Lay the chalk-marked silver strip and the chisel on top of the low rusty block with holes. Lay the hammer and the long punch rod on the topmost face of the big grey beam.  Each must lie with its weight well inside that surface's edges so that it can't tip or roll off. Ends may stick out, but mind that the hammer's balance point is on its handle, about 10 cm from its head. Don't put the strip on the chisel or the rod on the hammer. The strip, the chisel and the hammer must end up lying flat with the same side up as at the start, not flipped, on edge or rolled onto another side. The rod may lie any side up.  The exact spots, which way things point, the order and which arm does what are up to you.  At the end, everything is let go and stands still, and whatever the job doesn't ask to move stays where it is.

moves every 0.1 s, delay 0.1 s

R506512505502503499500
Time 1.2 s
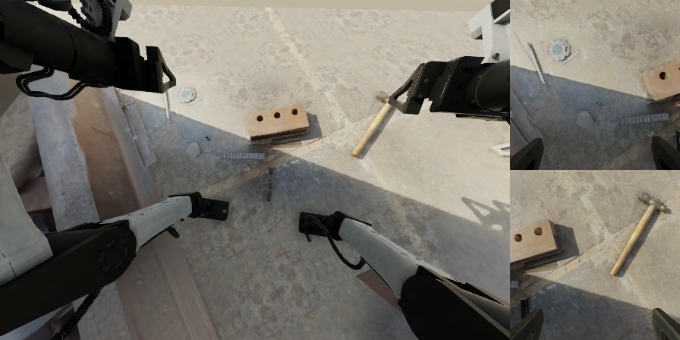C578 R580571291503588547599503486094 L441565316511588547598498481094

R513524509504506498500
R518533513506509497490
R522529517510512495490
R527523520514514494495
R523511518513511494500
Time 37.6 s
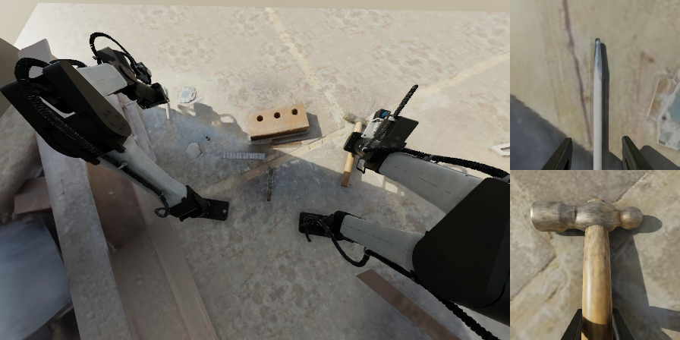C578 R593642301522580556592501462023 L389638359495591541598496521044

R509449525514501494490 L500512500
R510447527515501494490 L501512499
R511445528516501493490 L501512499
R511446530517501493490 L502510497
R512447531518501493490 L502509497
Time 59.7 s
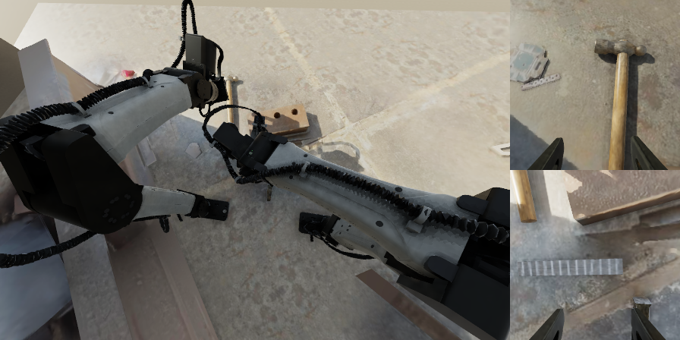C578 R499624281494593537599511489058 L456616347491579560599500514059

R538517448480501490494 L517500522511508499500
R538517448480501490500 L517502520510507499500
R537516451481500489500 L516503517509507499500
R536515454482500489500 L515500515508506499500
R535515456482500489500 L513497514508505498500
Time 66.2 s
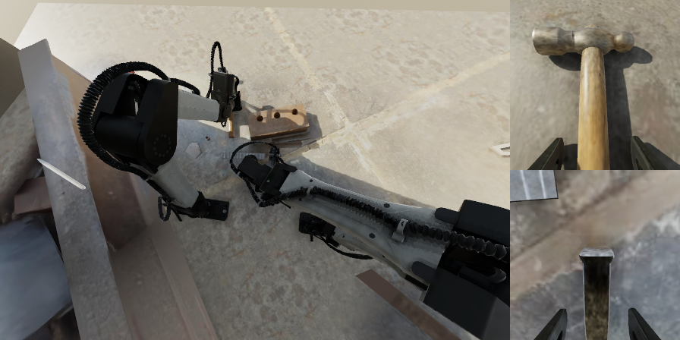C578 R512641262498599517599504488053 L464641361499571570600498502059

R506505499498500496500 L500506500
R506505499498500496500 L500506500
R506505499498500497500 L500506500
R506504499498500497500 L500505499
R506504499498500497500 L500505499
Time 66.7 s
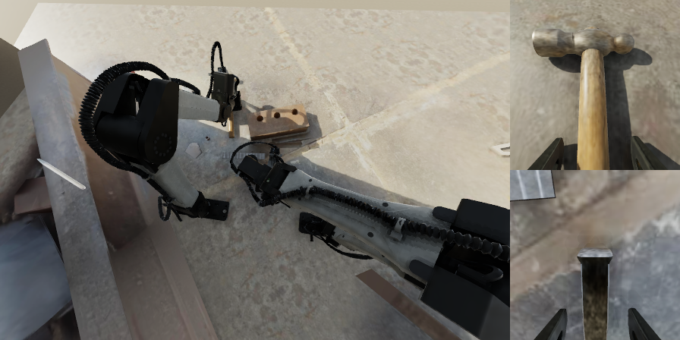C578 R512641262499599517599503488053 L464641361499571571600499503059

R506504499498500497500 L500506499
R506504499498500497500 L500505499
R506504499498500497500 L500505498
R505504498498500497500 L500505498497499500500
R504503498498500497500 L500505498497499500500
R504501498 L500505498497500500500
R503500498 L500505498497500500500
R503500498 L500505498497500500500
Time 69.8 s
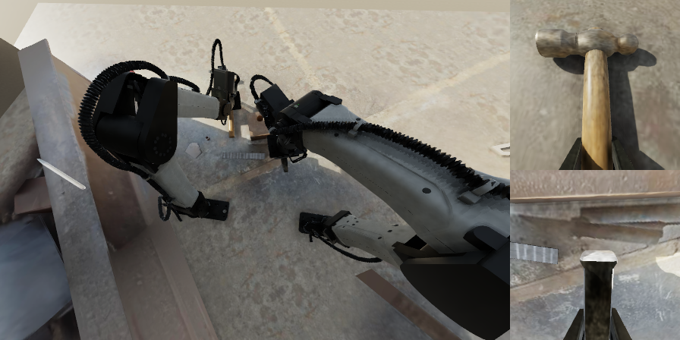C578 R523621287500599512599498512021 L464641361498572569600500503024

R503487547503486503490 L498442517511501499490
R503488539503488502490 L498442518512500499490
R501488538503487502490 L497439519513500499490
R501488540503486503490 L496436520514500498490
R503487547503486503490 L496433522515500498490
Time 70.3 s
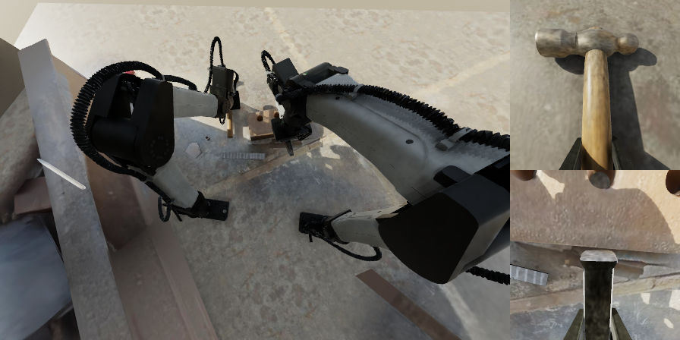C578 R527621302498599511597499525021 L463640360498575566600501502024

R503488538503489502490 L496433523516499498490
R503491536503488502490 L496430525517499498490
R499491522502490502490 L497431526518499498490
R497490515502493502490 L498432527518498497490
R495489508503496502490 L499432527519498497490
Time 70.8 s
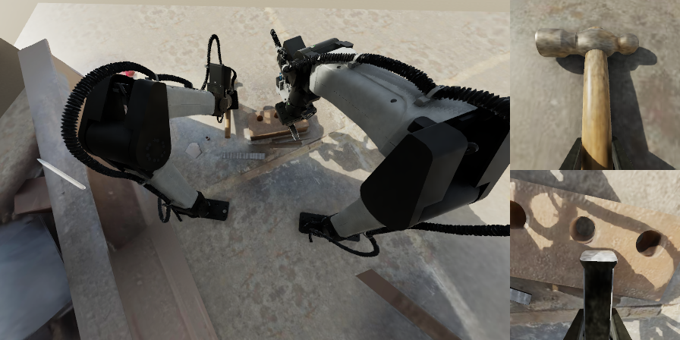C578 R530622315497599511594499535021 L462639359498578563600502500024

R494487506503497503490 L499433528520498497490
R494487506503498503490 L499433528520498497490
R494487506503499503490 L499433528520498497490
R494487507503499503490 L499433528520498497490
R494487507503500502490 L499433528520498497490
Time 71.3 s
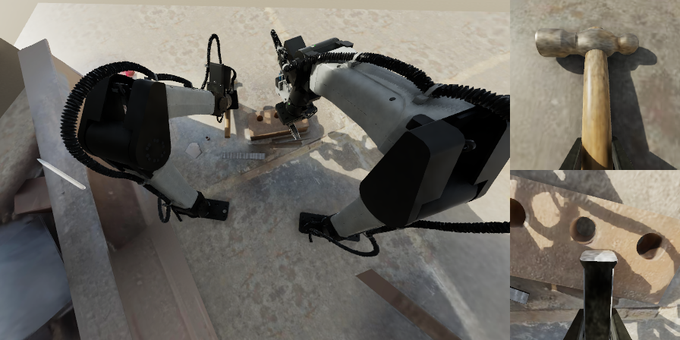C578 R530622316496599511593499538021 L462639359498578563600502500024

R494487507503500502490 L499433528520498497490
R498490521503496502490 L499430528520498497490
R501493533503493503490 L499433526519499497490
R502494535503493503490 L500446519515499498490
R502502527503495502490 L498462512510499499490
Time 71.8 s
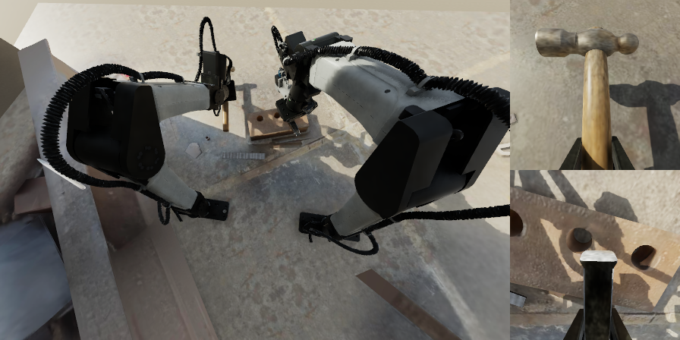C578 R531623320496599510592500540021 L461628363499572570600500501024

R498505518504496502490 L498472507507499500490
R495507516504496503490 L498474506507499500490
R494507516505498503490 L498471508508499499490
R495508515504499503490 L498468510509499499490
R496508513503499503490 L499467510509499499490
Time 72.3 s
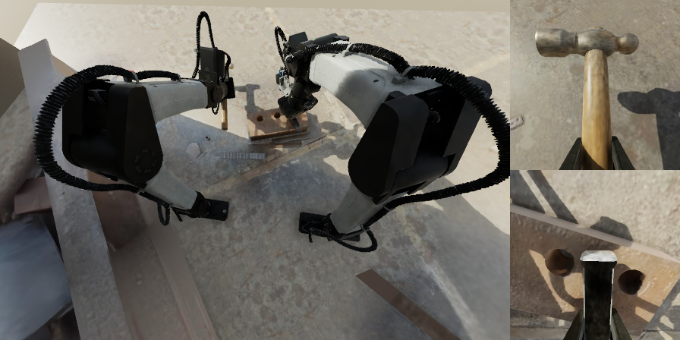C578 R533627325496599510590500544021 L461626363498572569600501502024

R497507511503499503490 L500466511510500499490
R497507510503500502490 L500465511510500498490
R497506510503500502490 L500466510510500498490
R496506511503500502490 L500466510510500498490
R496506511503500502490 L502467510510500498490
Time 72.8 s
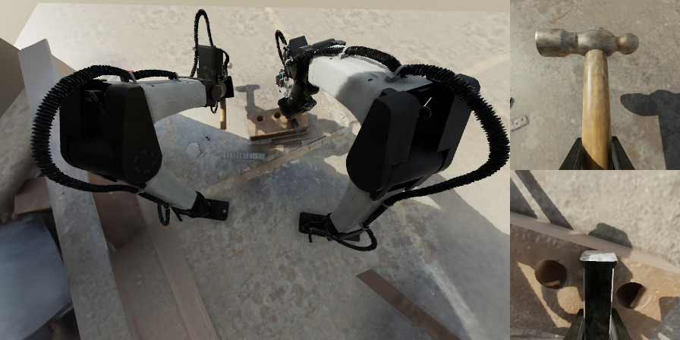C578 R533630326495599510590500544021 L460625363498572569600501502024

R496506510503500502490 L503468510510500498490
R496506510503500502490 L503469510510500498490
R496506510503500502490 L503469510510500498490
R496506510503500502490 L503469510510500498490
R496506510503500502490 L503469510510500498490
R496506508 L503469510510500498490
R497505505 L503471510509500498490
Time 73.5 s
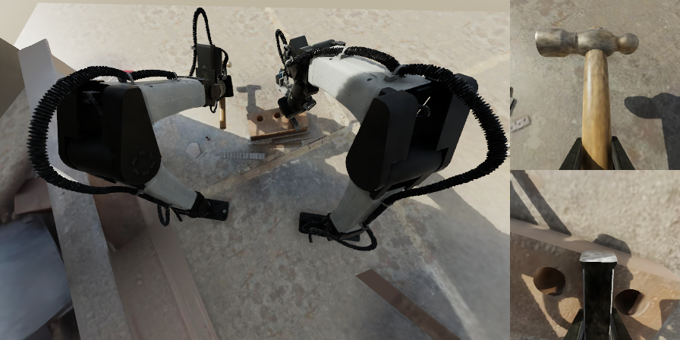C578 R533631328494599512590500544021 L459624364498571570600501502024

R498504503 L503478509507500499490
R498504503 L502488507505500499490
R498504503 L501496504
R498504503 L501499503
R498504503 L501499503
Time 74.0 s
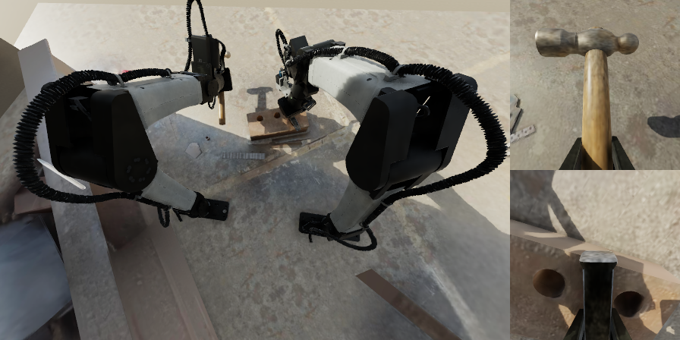C578 R533631328494599512590500544021 L460617365499567574600499502024

R498500503 L491491499502499500490
R498497503 L481483495502498500490
R498496503501500501528 L470475491502496500490
R498494503501500501528 L464473487500496500490
R498493503500500501523 L465477483498496500490
R499491499 L479493485496499500490
R498477498 L477492483494499499490
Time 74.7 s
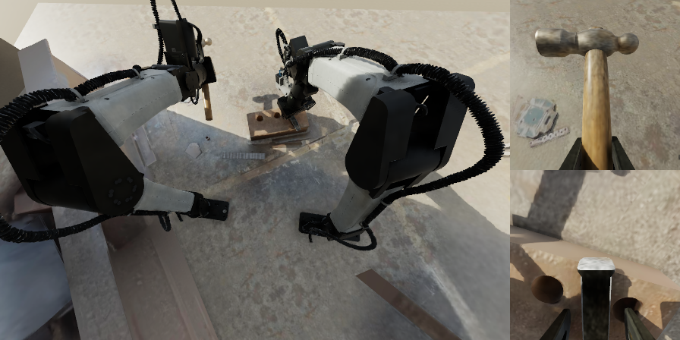C578 R533631329493599513590500544047 L447604363493563578599499510024

R498463498 L469485482494499499490
R495459494499497500500 L464479480495498499490
R493463486498495500500 L462471483497497499490
R491469478496492499500 L468471486499498499490
R493472479496494499500 L486484492
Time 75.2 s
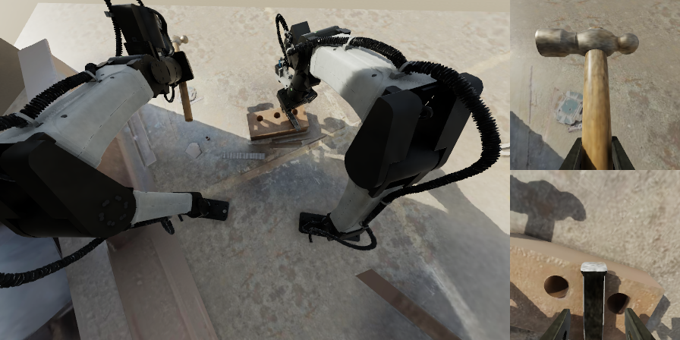C578 R532626332492599515589500545047 L431595357486565575598500518024

R487470480499491500500 L487490490496502498490
R483470479500489501500 L484491489495502498490
R481469476500487501500 L477485487496501497490
R485469478500490501500 L481486490
R486470476500490501500 L482482491499500498490
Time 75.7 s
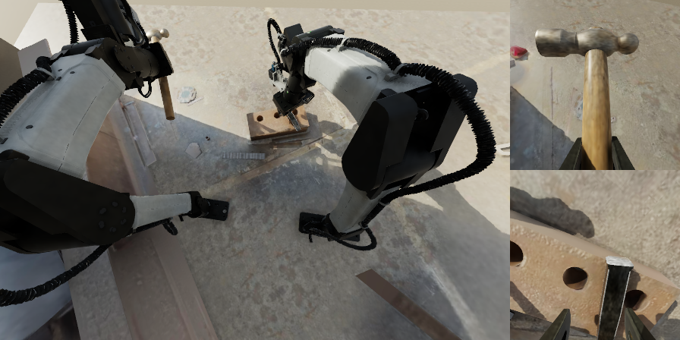C578 R528625329492599512584501554047 L420588353484566573598500522024

R485473474500488501500 L482482491499501498490
R482475470500486501500 L478481490498501498490
R486476473500489500500 L484487492498501498490
R485477474500489501500 L482487491498501498490
R485477475501488501500 L481488490498501497490
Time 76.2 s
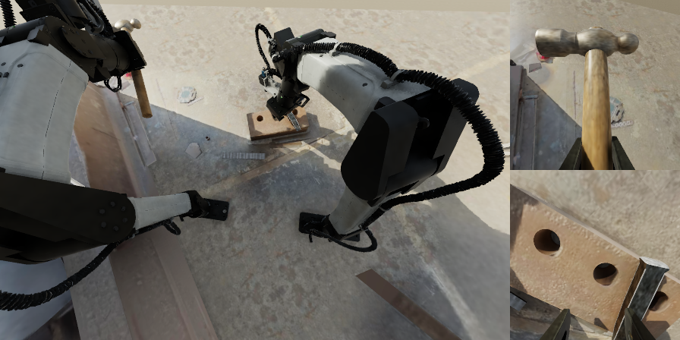C578 R522624326490599511577501563047 L409579349479565573596501527024

R483478472501486501500 L476486489498501497490
R485477476501489501500 L482491492498501497490
R484476478502488502500 L480494493498501497490
R484477478502488502500 L480498493497502496490
R482478475502486502500 L474498492497502495490
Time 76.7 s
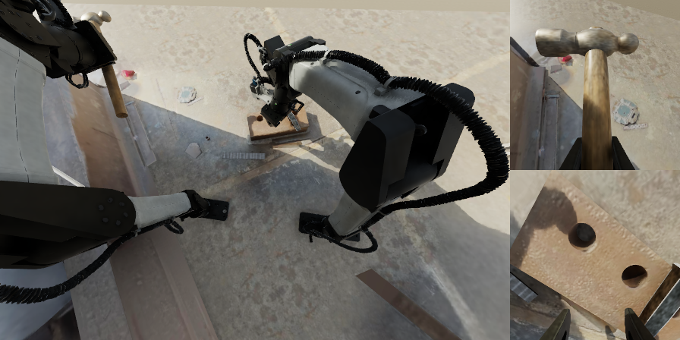C578 R517624321489599508569502573047 L397570344474565572595501532024

R485477479502489502500 L480502497497502496490
R484477479502489502500 L477507499497502496490
R484478479502488502500 L476515501495504494490
R482479476502486502500 L470517499495504493490
R485478479502489503500 L476518502495503493490
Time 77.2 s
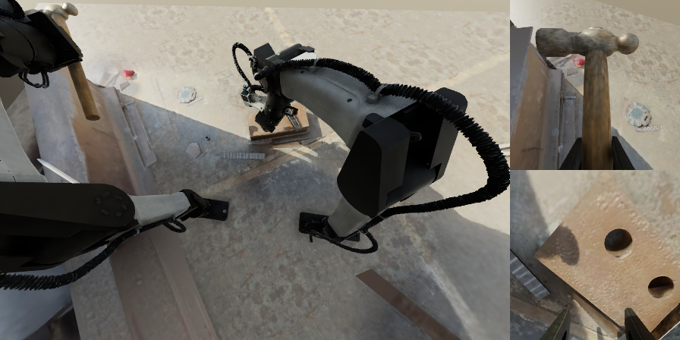C578 R511625317488599506559502581047 L386563338471563571593502537024

R486479479502489503505 L475519501496503494490
R486479479502488503505 L475519502496504493490
R482481477502486503500 L468518501497504493490
R485480480502488502500 L475519503497504493490
R486481480502488502500 L474522502497503493490
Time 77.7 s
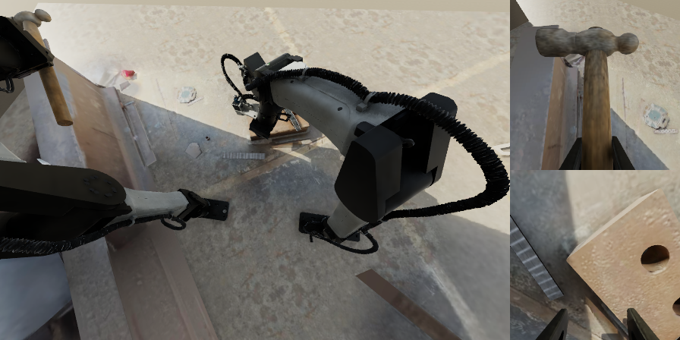C578 R505626313486599505547503588051 L371562332467565569591503541024

R486482480502488503500 L474524502497504492490
R484484477502486503500 L468525502498505492490
R487482479502489503500 L474524503499504492490
R485484479502487503500 L473526501498504492490
R483486478502485503500 L473525502499504492490
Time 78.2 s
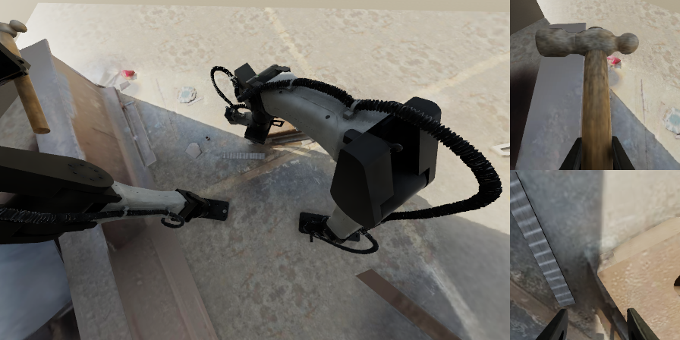C578 R500628310485599503535503594051 L358563327464566566589503546024

R481488476502484503500 L469524503500505492490
R484487478502486503500 L475524504500505492490
R486488481501488503500 L479526504499505492490
R489489484501489502500 L485526506499505491490
R489490484501489502500 L486525508500506491490
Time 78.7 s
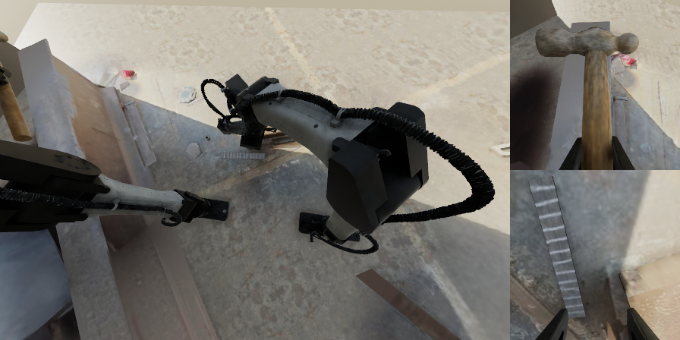C578 R494631306483599502521502598051 L346563323461566564587504548024

R490491483500490502500 L487525508501506491490
R492492483499491501500 L488526507501505491490
R494492484499493501500 L491527508500505491490
R494492485499494501500 L493526509500506491490
R495493484499494500500 L494526510501506491490
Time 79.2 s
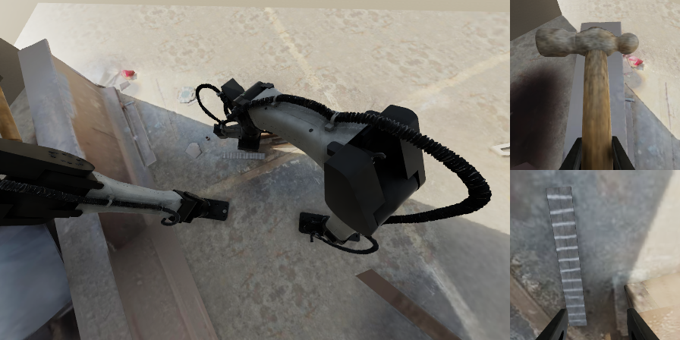C578 R491631305482598502512500599051 L341563321461566563587505549024

R495493485499494500500 L494526509501506491490
R495494485499494500500 L493526509501505491490
R497493486498495500500 L495526510501505491490
R498493487498496500500 L498526512501505491490
R499492487498497500500 L500525512501506491490
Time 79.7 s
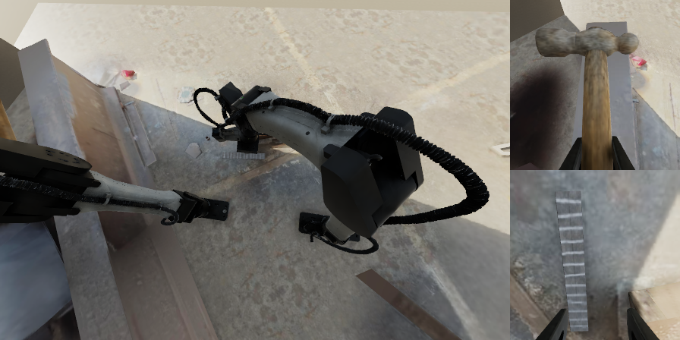C578 R489632304481598502508499600051 L338564320460566563587505550024

R499492487498497500500 L501525513501506491490
R499492487498497499500 L501525513501506491490
R499491488498498500500 L501525513501506491490
R499491488498498500500 L501525513501506491490
R499491488498498500500 L501526512501506491490
R499491487498498499500 L500526513501506491490
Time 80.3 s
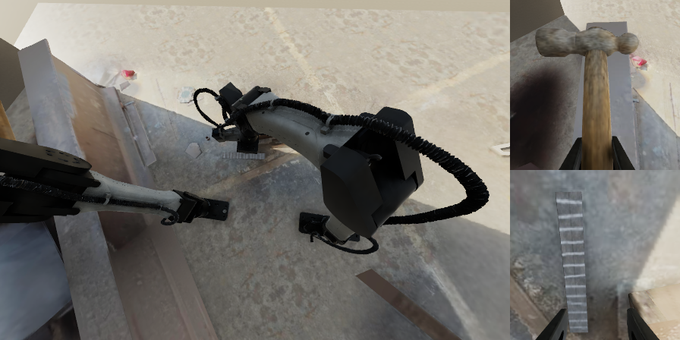C578 R489632304481598502508499600051 L338564320460566563587505549024

R500491487497498499500 L501526513501506491490
R500491488498498499500 L500526513501506491490
R501491490 L500526512501506491490
R501491491 L501526513501506490490
R502491491 L501525512501505490490
R501491491 L501525512501505490490
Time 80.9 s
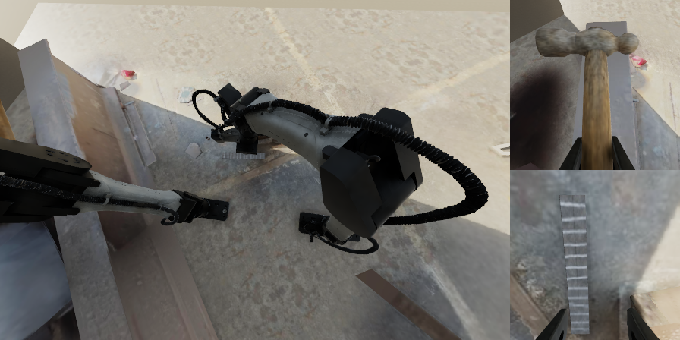C578 R488632304480598502507499600051 L338564320460567563587505549024

R501491491 L501526512501505491490
R502491491 L501526512501505491490
R501491491 L500526512501505491490
R501491491 L500526512501505491490
R501491491 L501526512501505491490
R502491491 L501526512501505491490
R502491491 L500526512501505491490
R502491491 L500526512501505491490
R502491492 L500526512501505491490
R502491492 L500526512501505491490
R502491492 L498529517501505490490
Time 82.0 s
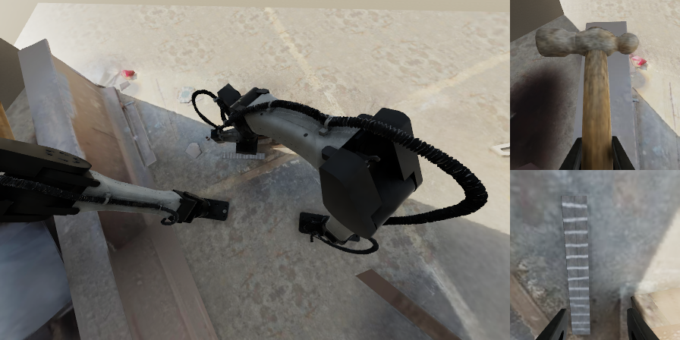C578 R488632303480598502506499600051 L338564320461567563587505549024

R502491492 L496530521500505491490
R502491492 L495528525500504492490
R502491494 L496522528500503494490
R501491497 L498520529500503495490
R500491499 L500522529499502496490
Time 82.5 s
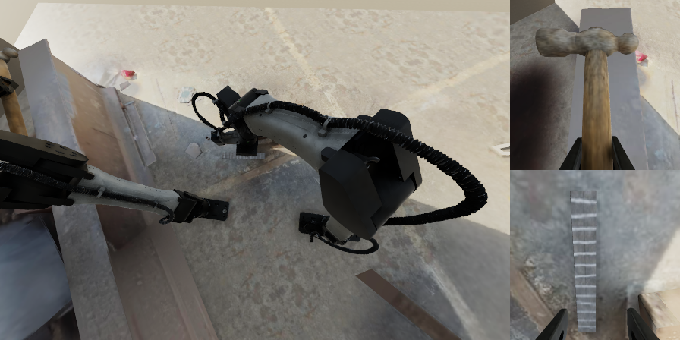C578 R488633301482598499506502600051 L333573326466570563588500547024

R499492501 L502526521499501496490
R499492501 L500527515500500496490
R492498493 L498528509
R486503486501501502500 L498531507
R487503486 L500525506
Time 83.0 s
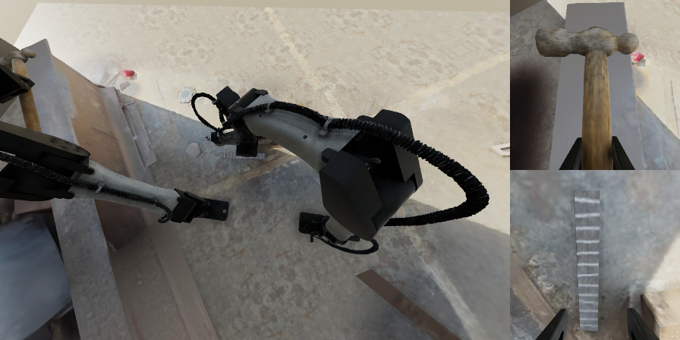C578 R488633300483599498505502600051 L333580331470572563590499544024

R491510494502502502500 L501515505
R494513505503504503500 L501506506
R495515508503504503500 L502508505
R495516508503503503500 L504508504
R495516507502503502500 L505508503
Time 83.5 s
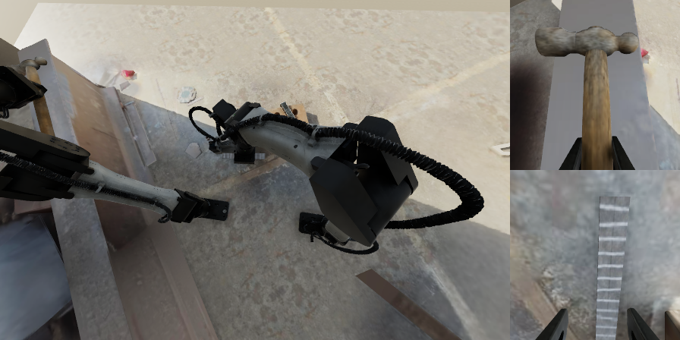C578 R486637295483598498504503600051 L332585332470572563590499545024

R496517506502503502500 L506509502
R496518506501503501500 L506510502
R497520505 L506511502
R497520505 L506512502
R498522503 L506512502
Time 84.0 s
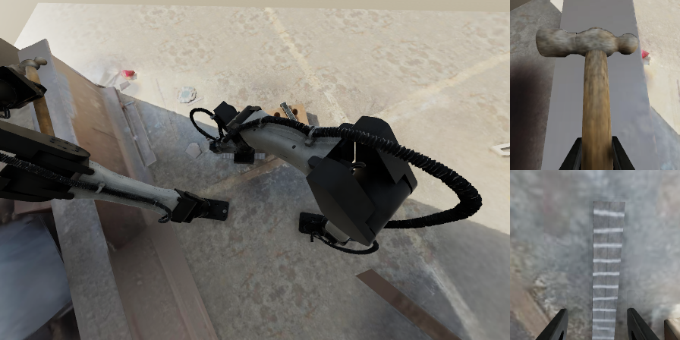C578 R485639296481598500504501600051 L332585332469571563589499545024

R499520502 L506512502
R499517502 L506513502500499497490
R498514503 L506512502500499497490
R499514503 L506512502499499497490
R500512501 L506513502499499497490
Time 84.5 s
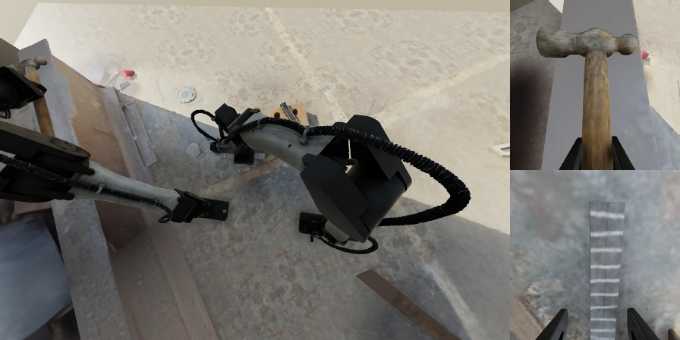C578 R484641297481598500505501600051 L332585332469570564589500545024

R500509501 L506513502499499497490
R500508501 L506512502499499497490
R500508501 L506512502499499497490
R500508501 L506513502499499497490
R501507501 L506512502499499497490
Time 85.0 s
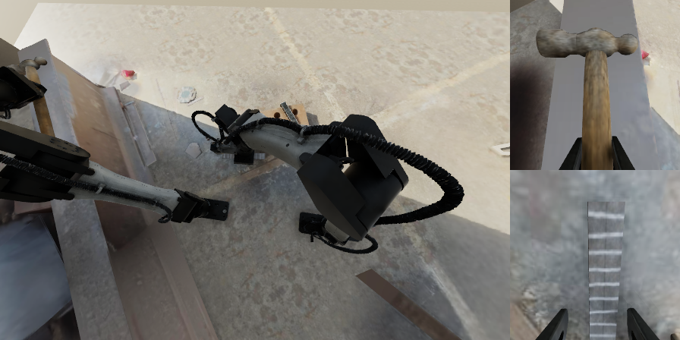C578 R484642297481598500506501600051 L332585332469570564589500545024

R501505500 L506512502499499497490
R501504501 L506513502499499497490
R501504501 L506512502499499497490
R501504501 L506512502499499497490
R501504501 L506513502499499497490
R501504501 L506512502499499497490
R501504501 L506512502499499497490
R501504501 L506512502499499497490
R501504500 L506512502499499497490
R501504501 L506512502499499497490
R501504501 L506512502499499496490
